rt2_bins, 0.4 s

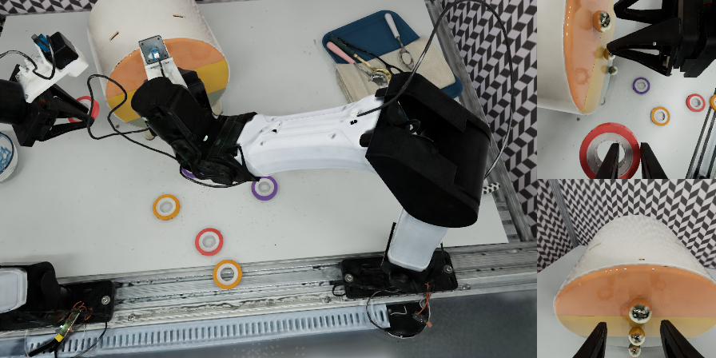R 318 76 211, 90 33 -28, 34 -94 0, 51. L 248 195 227, 27 -57 -77, -88 -47 4, 18. Camera -109 -67 713, 42 -3 -91, -9 -100 -1

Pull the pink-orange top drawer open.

0 135 130 126 128 128 128 113 128 128 128 128 128 128 213
